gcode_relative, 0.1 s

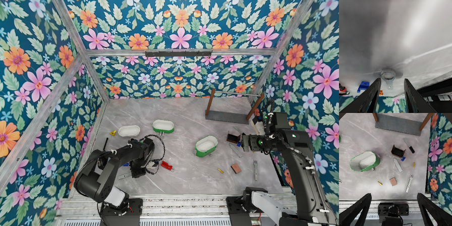R 214 -316 240, 40 0 -92, 0 -100 0, 94. L 163 259 20, -12 26 -96, -95 -31 3, 46. Camera -114 71 888, 63 0 -78, -2 -100 -1

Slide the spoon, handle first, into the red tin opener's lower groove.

T2 G91 G1 X0.0 Y0.0 Z0.0 A-0.3 B0.0 C0.2 S45.3
